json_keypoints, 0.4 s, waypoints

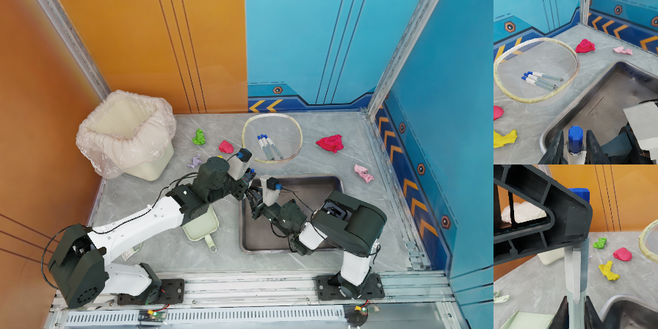R 283 -2 147, 73 68 1, 65 -69 -31, 14. L 298 -10 221, 61 -65 -46, -73 -68 0, 22. Camera -120 -8 912, 55 1 -84, -2 -100 -2
{"right": {"points": [194.9, -84.2, 146.3, 271.5, 9.4, 152.6, 293.7, -14.2, 142.0]}, "left": {"points": [225.3, 67.2, 276.6, 282.5, -24.8, 220.8, 313.3, 4.0, 220.8]}}

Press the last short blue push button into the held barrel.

{"right": {"points": [194.1, -84.6, 141.0, 274.9, 4.6, 141.0, 287.9, -9.4, 134.9]}, "left": {"points": [220.9, 72.1, 287.6, 278.5, -20.2, 232.6, 309.4, 8.8, 232.7]}}
